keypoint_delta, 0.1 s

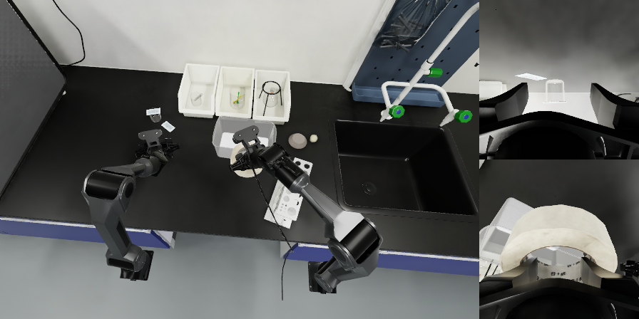R 40 727 425, -23 83 51, -90 2 -44, 51. L -326 874 573, -25 53 81, -96 -3 -28, 76. Camera 922, 2 87 50, 100 -2 0

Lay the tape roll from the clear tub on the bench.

R497510486499498508478497483 L511483536497482507486476512
